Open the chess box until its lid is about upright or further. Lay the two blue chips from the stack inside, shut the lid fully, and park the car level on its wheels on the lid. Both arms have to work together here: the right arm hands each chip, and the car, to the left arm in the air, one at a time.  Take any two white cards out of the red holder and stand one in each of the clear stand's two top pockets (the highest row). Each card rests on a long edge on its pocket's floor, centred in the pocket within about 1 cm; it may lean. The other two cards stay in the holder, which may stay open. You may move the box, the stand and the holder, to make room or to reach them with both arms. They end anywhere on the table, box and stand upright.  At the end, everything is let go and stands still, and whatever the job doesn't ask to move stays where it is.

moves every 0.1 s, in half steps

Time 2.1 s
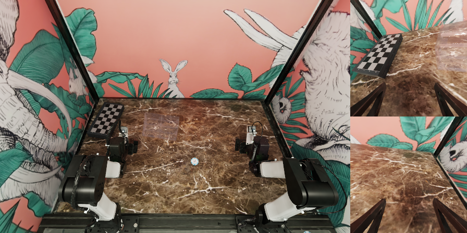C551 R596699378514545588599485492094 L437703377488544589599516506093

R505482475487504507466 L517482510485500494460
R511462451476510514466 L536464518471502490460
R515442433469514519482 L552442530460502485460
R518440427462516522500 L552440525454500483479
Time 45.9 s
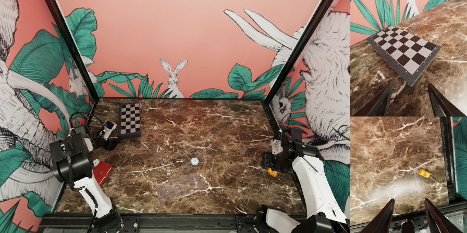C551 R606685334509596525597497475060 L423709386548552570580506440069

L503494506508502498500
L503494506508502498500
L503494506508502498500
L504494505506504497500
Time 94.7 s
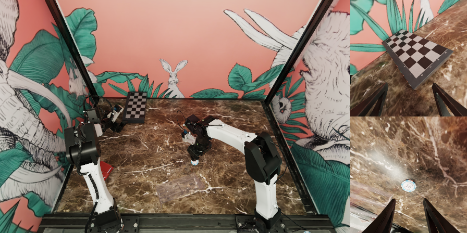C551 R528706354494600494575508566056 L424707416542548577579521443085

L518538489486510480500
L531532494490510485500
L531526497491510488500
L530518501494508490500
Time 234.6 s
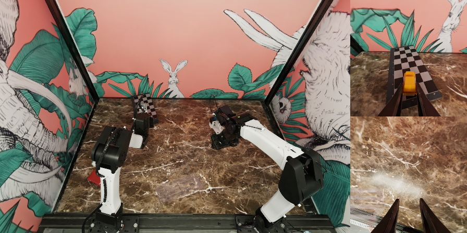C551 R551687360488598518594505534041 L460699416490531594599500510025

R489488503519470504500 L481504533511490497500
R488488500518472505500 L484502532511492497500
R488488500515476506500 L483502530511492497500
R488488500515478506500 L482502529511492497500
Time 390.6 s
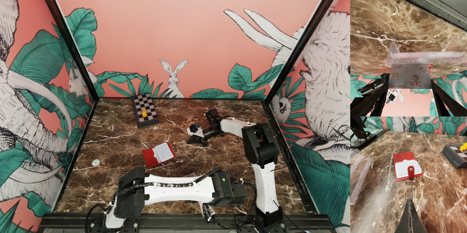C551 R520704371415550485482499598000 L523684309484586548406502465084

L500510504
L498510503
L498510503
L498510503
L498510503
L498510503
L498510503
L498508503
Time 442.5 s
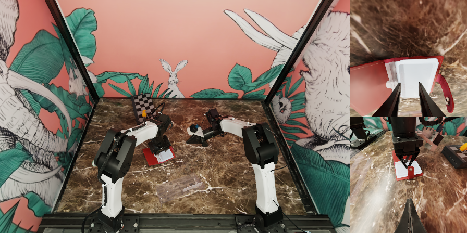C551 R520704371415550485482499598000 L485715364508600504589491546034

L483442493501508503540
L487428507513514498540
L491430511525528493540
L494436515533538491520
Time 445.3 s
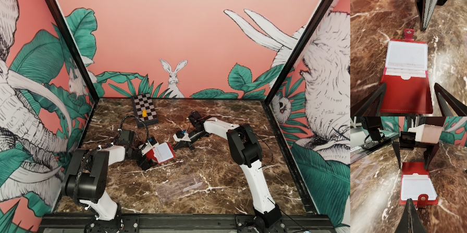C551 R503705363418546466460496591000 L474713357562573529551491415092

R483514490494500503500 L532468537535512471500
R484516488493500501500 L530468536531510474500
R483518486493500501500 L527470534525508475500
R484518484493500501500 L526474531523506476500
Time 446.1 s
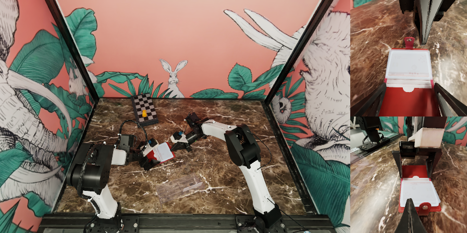C551 R499706361418545466460497592000 L477716361571560536548496412092

R495510493 L514470515511504488500
R495510493 L513472514510504487500
R496510491 L514472512510504487500
R496510491 L514470512509504489500
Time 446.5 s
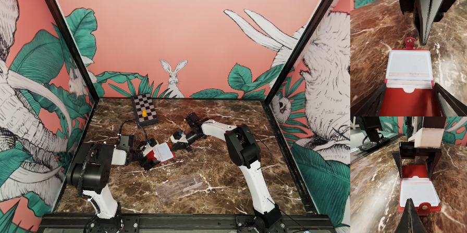C551 R499706362418545466461497592000 L478716361571560536548496412092

R496510491 L514472512509504489500
R496510491 L514472512509504489500
R496510491 L514470512509504489500
R496510491 L514472512509504489500
R496510491 L514472512509504489500
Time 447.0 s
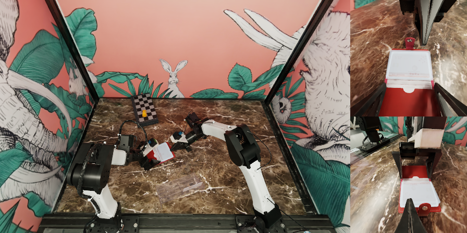C551 R499706361417545466460497592000 L478716361572560536548496412092

R498512492 L514472512509506489500
R500510496 L514472512510506490500
R499508497 L514472512510506490500
R501506498 L514472512510506490500
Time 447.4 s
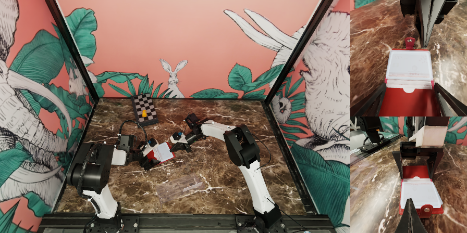C551 R499707361418545465460498592000 L478716361572560536548496412092

R501506498 L514472512510506490500
R501506498 L514472512510506490500
R501506498 L512474511509504492500
R501506498 L509478512508502493500
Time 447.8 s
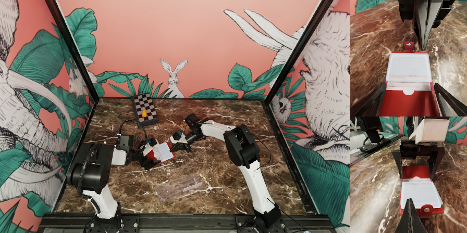C551 R499707361418544465460498592000 L479714361574557536547496412092

R501506498 L506482510505502496500
L504484509
L502486508
L502488508
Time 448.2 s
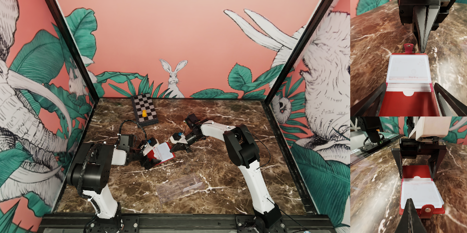C551 R499708361418544465460499592000 L479714361574556536546496411092

L502488508
L502488508
L501488510
L502488508
L501488510
L502488508
L501488510
L501488510
L504492509
L507496511
L510500510
L512502511
L509498512
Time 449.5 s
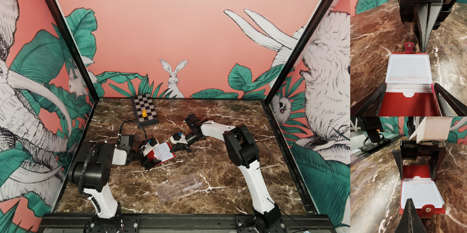C551 R499708361418544465460499592000 L479715361575556536546496411092

L507494511
L506492510
L504492509
L505494507
L505494507
L505494507
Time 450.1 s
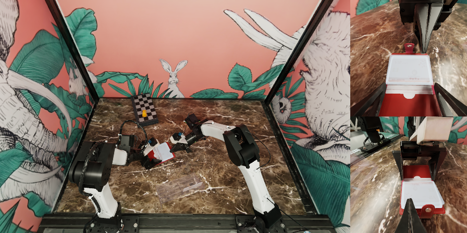C551 R499708361418544465460499592000 L479715362575555536546496411092

L505494507
L505494507
L503494506
L502494508
L502494508
L502494508
L502494508
L502494508
L502494508
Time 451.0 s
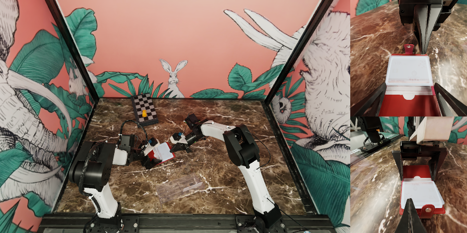C551 R499708361418544465460499592000 L480715362575555536546496411092

L501496507
L500498504
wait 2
L501502503
L501506503503498502500
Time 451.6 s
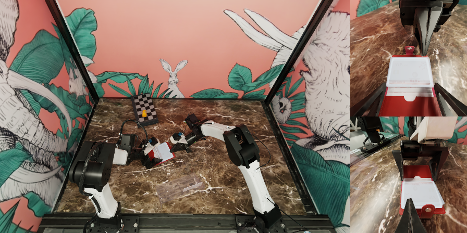C551 R499708361418544465460499592000 L480714363575555537546497411092

L502508504
L501512503503498502500
L502516501
L503516499
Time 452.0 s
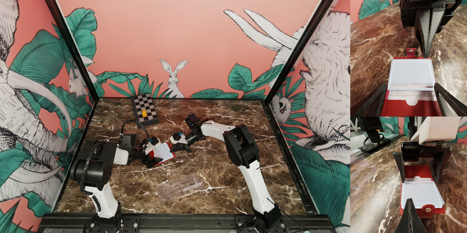C551 R499708361418544465460499592000 L481714364575554538546499411092

L505514498
L505512498
L503510499
L498510499
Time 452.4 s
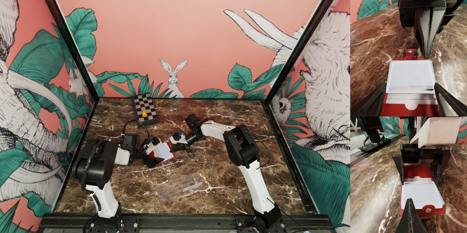C551 R499708361418544465460499592000 L483715364575553538546499411092

L497510498
L497510498
L497510498
L497510498
L497510498
L497510498
L498508496
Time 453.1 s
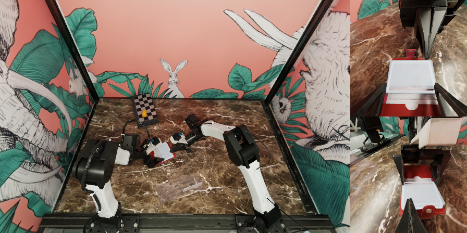C551 R499708361418544465460499592000 L483715364575553538546499411092

L498508496
L498508496
L498508496
L498508496
L498508496
L498508496
L498506496
L498506495
L498502495
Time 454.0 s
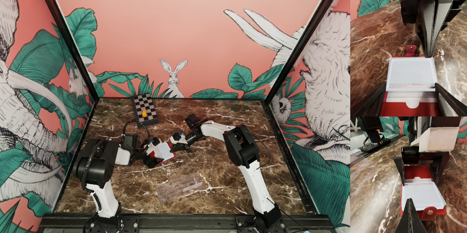C551 R499708361418544465460499592000 L482716364574555539547499412092

L500498496
L500498496
L500498496
L500498496
L500496496
L500498496
L500498496
L500498496
L500498496
L499498493
L499498490
L499498490
L499498490
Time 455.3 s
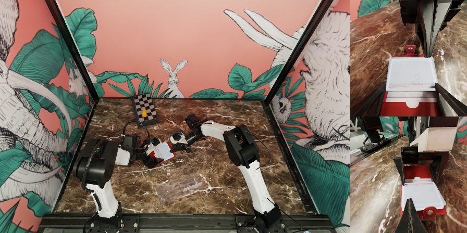C551 R499708360418544465460499592000 L482716364574555539547500412092

L500498491498502499495
L500496491498502499495
L500496491498502499495
L500498491497502501495
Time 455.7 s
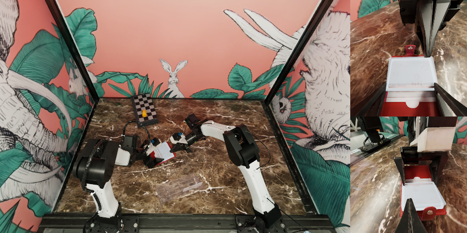C551 R499708360418544465460499592000 L482716364574554539547500412089

L500498491497502501495
L500498491497502501495
L499498493497502501508
L499498493
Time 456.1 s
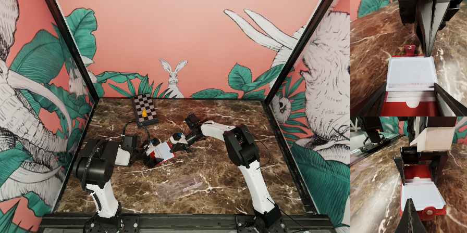C551 R499708360418544465460499592000 L482716364574555539547500412088

L499498493
L499498493
L498498495
L500498496
L501498494
L501498494
L500498496
L500498496
L498498495
L500498496
L500498496
R500506500 L501498494498500499514
R502514501 L500498496
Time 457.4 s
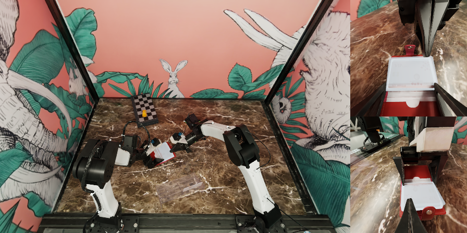C551 R499708361418544465460499592000 L482716364574555539546500411091

R503522499 L500498496
R503528499 L500498496
R503530499499500497500 L498498495
R502528501500500496500 L498498495
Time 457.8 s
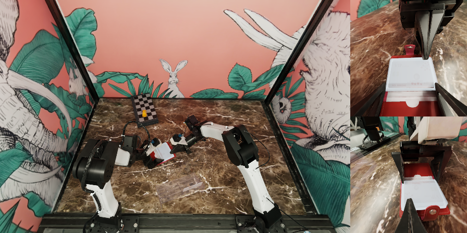C551 R499711360418544464460500592000 L482716364574555539546500411092

R503522502 L497498494
R503522502501500494500 L499498493498498499500
R505528503500502491500 L499498493
R505532503501502489500 L498500492
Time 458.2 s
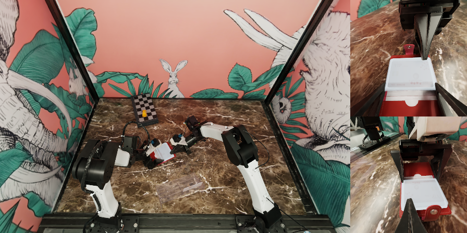C551 R499711360418544464460500592000 L482716363574555539547500412092

R504532505501502489500 L498500495
R505532503501502489500 L498500495
R505530503501502489500 L498500495
R505532503501502489500 L498500495
R505532503501502489500 L498500495
R505532503501502489500 L500500496
R505532503501502489500 L500500496
R505532503501502489500 L500500496
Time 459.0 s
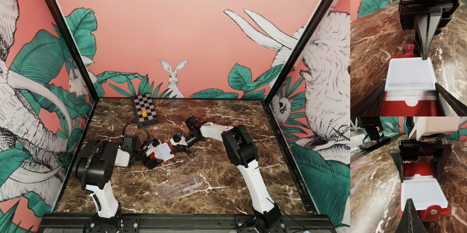C551 R499711360418544464460500592000 L482716363574554540547501412092

R505530503501502489500 L498500495
R505528503501502489500 L498500495
R505528503501502489500 L498500495
R505528503501502489500 L500500496
R505528503501502489500 L500500496
R505528503501502489500 L500500496
R505528503501502489500 L500498496
R505528503501500489500 L498500495
R505528503501500489500 L498500495
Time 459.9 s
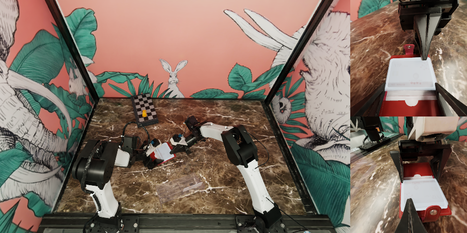C551 R498711360417543464460501592000 L482716363574554540547501412092

R506528501503500490500 L500500496
R509528500503502490500 L500500496
R509528500503502490500 L500500496
R509528500503502490500 L500500496497498498495
R509528500504502489500 L500500496497498498495
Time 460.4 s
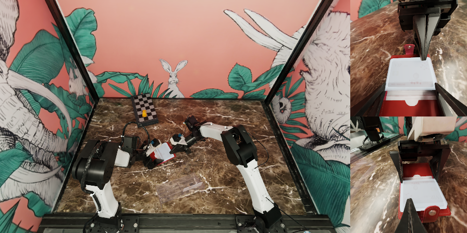C551 R498711361417543464460500592000 L482716363574554540547501412090

R509528500504502489500 L500500496
R509528500504502489500 L501500494
R509528500502502488500 L501500494
R509528500504502489500 L501500494
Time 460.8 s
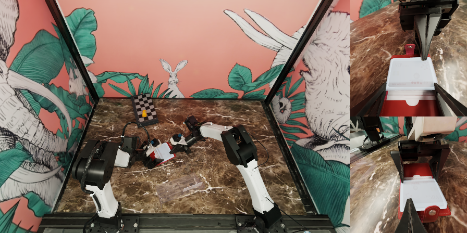C551 R498711361417543464460500592000 L482716363574554541548501412089

R509528500502502488500 L503500495
R509528500502502488500 L503500495
R509528500502502488500 L505500496
R509528500504502489500 L505500496
R509528500504502489500 L505500496
R509528500502502488500 L505500496
R509528500502502488500 L505500496
R509528500504502489500 L505500496
R509528500502502488500 L505500496497500501495
R509528500502502488500 L505500496498502499495
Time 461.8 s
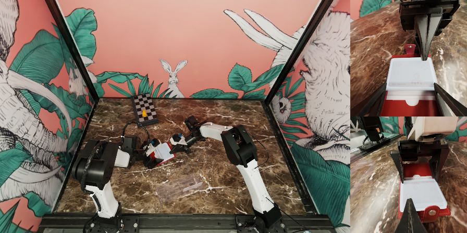C551 R498711361417543464460500592000 L482716363573555541549500413087

R509528500502502488500 L504500498498502499495
R509528500502502488500 L504500500498502499495
R509528500502502488500 L504500500498502499495
R509526500502502488500 L503498499498502499495
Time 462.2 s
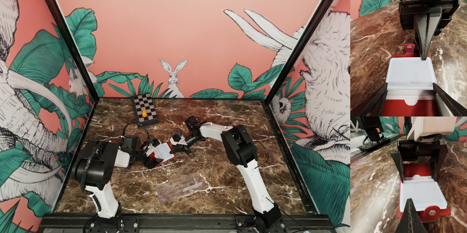C551 R498711361417543464460500592000 L482716363573555541549500413084

R509526500504502489500 L503500499498502499508
R509526500504502489500
R509526500502502488500
R509526500502502488500
R509526500502502488500
R509526500504502489500
R509526500504502489500
R509526500502502488500 L504498500
R509526500502502488500 L503498502
R509526500502502488500 L503496502
R509526500502502488500 L503498502
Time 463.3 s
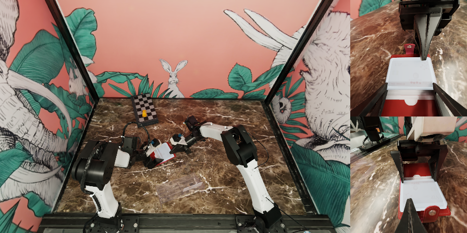C551 R498711361417543464460500592000 L482716363573555540549500413084

R509526500502502488500 L503498502
R509526500502502488500 L503498502
R518556496501502478500 L503498502
R526586494501504466500 L503498502
R528590495499504465500 L503498502
R528588495501504466500 L503498502
R528588495501504466500 L503498502
R527588497501504466500 L495496497
R527588497501504466500 L487494495
R527588497501504466500 L476492489
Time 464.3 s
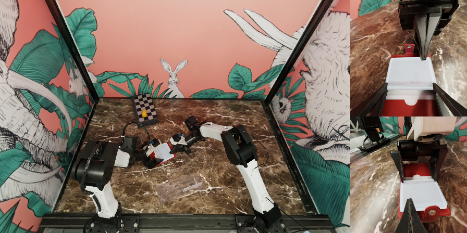C551 R498711361417543464460501592000 L482716363573555540548500412084

R528588495501504466500 L470490483
R527588497503504467500 L457488478
R528588495503504467500 L450488474
R530588496501504466500 L444486473
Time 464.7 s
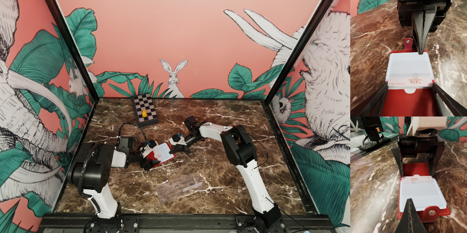C551 R498711361417543464460500591000 L478716360573556538547499412085

R531588497501504466500 L444486473
R532588495501504466500 L448486478507502499500
R531588497501504466500 L453486478511504501508
R531588497501504466500 L465490485511504501500
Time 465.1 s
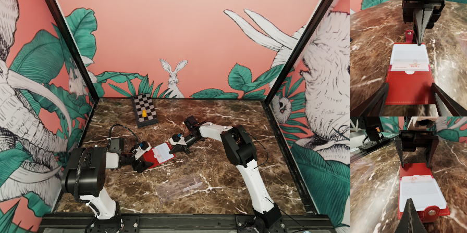C551 R498711361417543464460500591000 L469714356574556538549494413082

R500500500500500500500 L500500500500500500500
L500500500500500500508
L498500503
R503504499 L489500507
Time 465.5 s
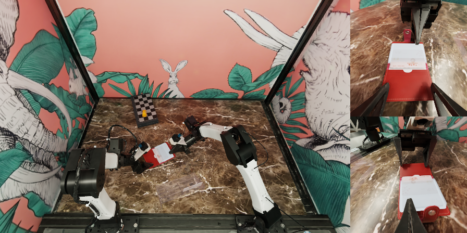C551 R498711361417543464460500591000 L469714355574556536548493413080

R503504499 L492500507503498502508
R501504498 L491498508
R503504499 L491498508
R503504499 L491500508505498503508
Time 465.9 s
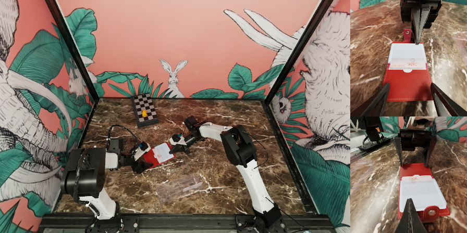C551 R498711361417543464460500591000 L469714355574556536548493413079

R503504499 L491500508
R503504499 L491500508
R501504498 L491498508505498503508
R503504499 L491500508505498503500
